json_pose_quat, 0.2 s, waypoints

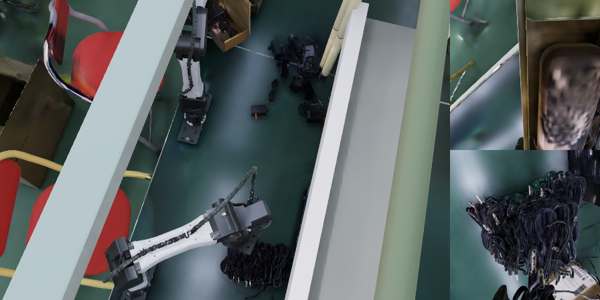R 278 -114 195, 25 -6 -97, 95 -18 26, 27. L -38 594 105, 5 2 -100, 64 77 5, 3. Camera 277 -299 1392, -10 34 -94, 96 28 0
{"right": {"position": [0.278, -0.114, 0.195], "rotation": [0.104, 0.764, 0.632, 0.081], "gripper": 0.027}, "left": {"position": [-0.038, 0.594, 0.105], "rotation": [0.018, 0.341, 0.940, 0.017], "gripper": 0.003}}

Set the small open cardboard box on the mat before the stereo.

{"right": {"position": [0.277, -0.115, 0.196], "rotation": [0.097, 0.776, 0.618, 0.081], "gripper": 0.000}, "left": {"position": [-0.015, 0.582, 0.108], "rotation": [0.019, 0.389, 0.921, 0.021], "gripper": 0.002}}
